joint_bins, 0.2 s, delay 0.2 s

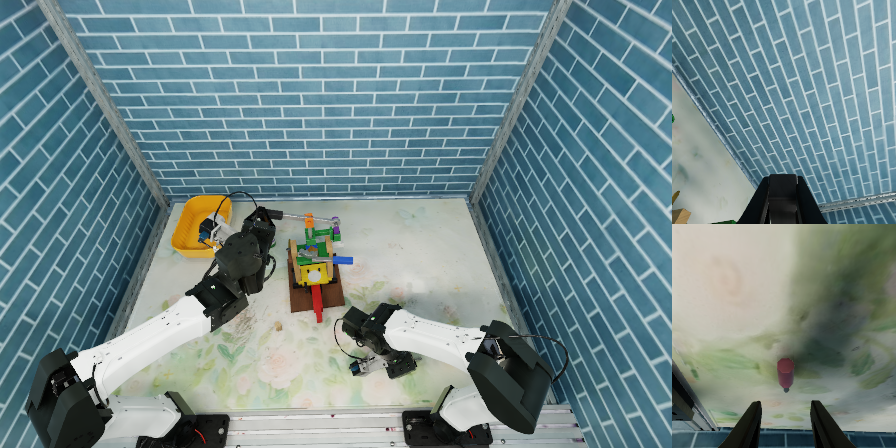R joints 50 82 44 -66 19 -52, 143 -218 52, 9 -37 -92, 97 25 0, 37. L joints -42 76 58 14 -43 -72, 378 118 347, 100 1 -5, 5 -35 93, 18. Camera -126 -45 914, 64 -1 -77, -2 -100 0

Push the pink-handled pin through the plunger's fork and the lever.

126 129 123 135 128 126 104 128 128 128 128 128 128 0
